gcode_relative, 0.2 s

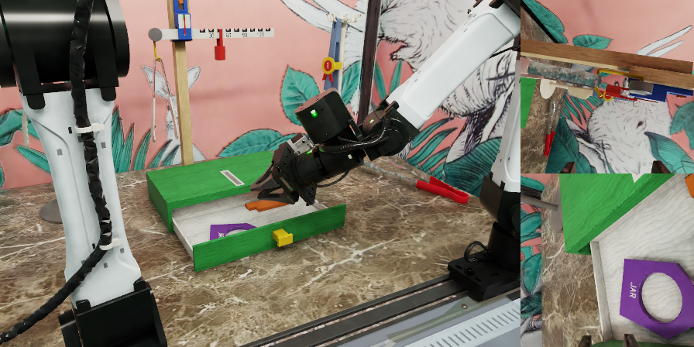R 253 37 117, 63 56 -53, -13 -60 -79, 19. L 437 231 361, 58 -80 -19, 19 -9 98, 48. Camera -320 291 410, 84 -37 -38, -40 -91 0

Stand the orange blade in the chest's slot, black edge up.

T1 G91 G1 X0.1 Y-0.7 Z1.6 A-0.4 B0.0 C0.1 S18.9
T2 G91 G1 X0.0 Y0.0 Z0.0 A0.0 B0.0 C0.0 S47.2
